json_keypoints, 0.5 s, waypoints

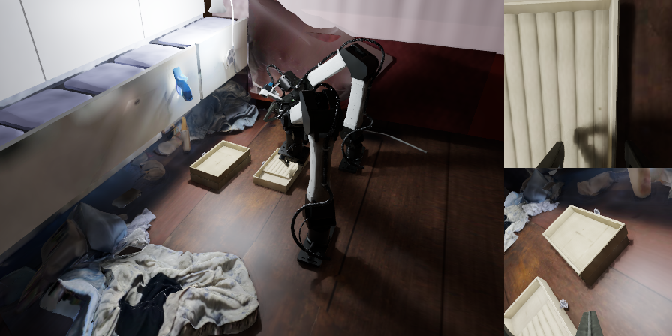R 349 -195 138, 50 77 -40, 61 -64 -47, 0. L 180 -58 42, 3 -29 -96, -100 7 -5, 48. Camera -162 1102 851, 34 -76 -56, -91 -40 0
{"right": {"points": [289.4, -287.9, 185.8, 343.1, -189.1, 142.7, 355.3, -201.9, 133.3]}, "left": {"points": [176.3, -23.3, 157.0, 145.7, -55.4, 40.5, 213.5, -59.9, 43.7]}}

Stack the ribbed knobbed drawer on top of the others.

{"right": {"points": [298.3, -294.2, 196.4, 357.5, -198.8, 152.9, 370.1, -212.3, 145.0]}, "left": {"points": [171.3, -22.3, 144.1, 134.0, -49.3, 27.9, 203.9, -54.0, 27.7]}}
